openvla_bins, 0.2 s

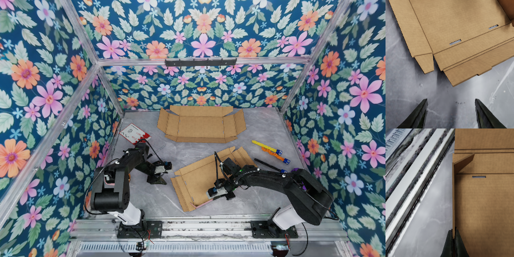R 109 343 838, -58 69 42, -44 -71 56, 3. L -146 258 893, 62 55 56, -2 72 -69, 59. Camera 910, -2 -61 -79

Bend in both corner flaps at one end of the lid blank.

128 128 128 128 127 127 0 129 132 134 133 131 126 160
